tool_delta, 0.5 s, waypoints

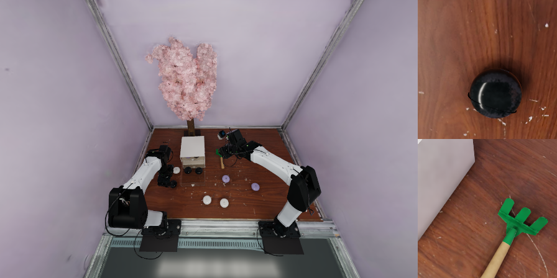R 86 690 494, -36 76 54, 82 -1 57, 54. L -241 777 343, 0 100 0, -2 0 100, 70. Camera 876, -1 77 64, 100 1 0

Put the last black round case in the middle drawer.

R502497513502504500499 L494508536499500502501
